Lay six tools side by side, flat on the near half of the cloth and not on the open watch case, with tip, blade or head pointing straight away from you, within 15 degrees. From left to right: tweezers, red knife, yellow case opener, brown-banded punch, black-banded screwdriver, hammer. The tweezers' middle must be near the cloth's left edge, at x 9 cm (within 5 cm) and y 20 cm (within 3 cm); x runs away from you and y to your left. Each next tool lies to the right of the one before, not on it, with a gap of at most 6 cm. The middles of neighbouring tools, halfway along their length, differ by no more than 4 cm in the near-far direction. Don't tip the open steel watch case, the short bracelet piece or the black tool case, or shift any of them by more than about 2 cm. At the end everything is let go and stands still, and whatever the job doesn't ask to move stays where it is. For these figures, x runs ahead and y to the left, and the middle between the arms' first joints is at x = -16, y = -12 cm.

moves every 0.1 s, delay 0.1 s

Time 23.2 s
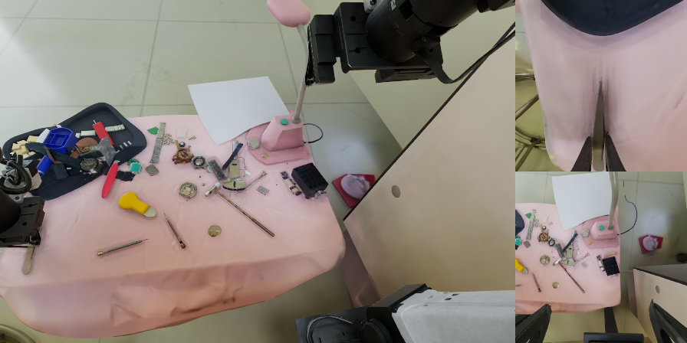C554 R532556328491588546598501519092 L413633296499600499598501518016

L500500500500500500516
hold
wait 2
L500486500500501500500
L500472500500503499500
L505467515502505500500
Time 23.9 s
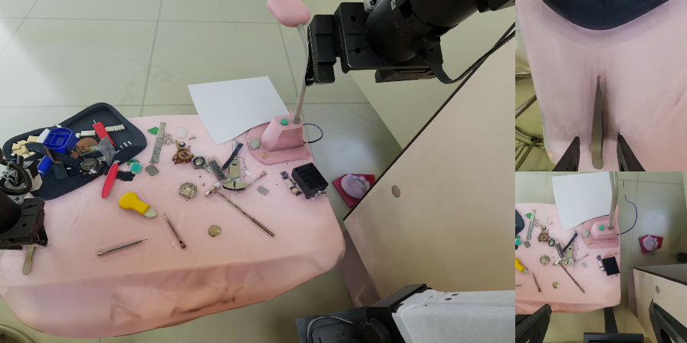C554 R532556328491588546598501519092 L415632293502600494598499517032

L507465536506506503500
L515473545506506503500
L523481545504505502500
L522489540503502501500
L523493539501501500500
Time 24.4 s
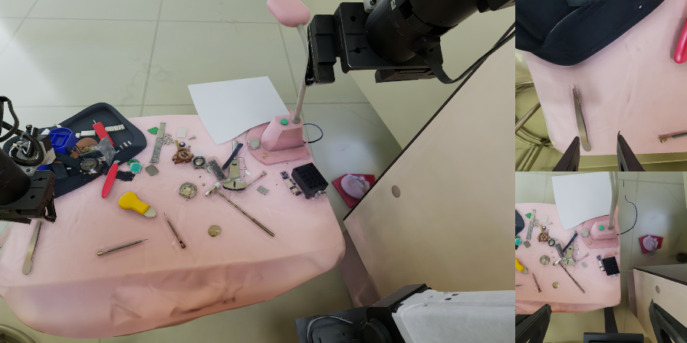C554 R532556328491588546598501519092 L420623306499600499600501508032

L524494540501501500500
L525494542
L526496541502501500500
L526498541502501500500
L523500536502501500500
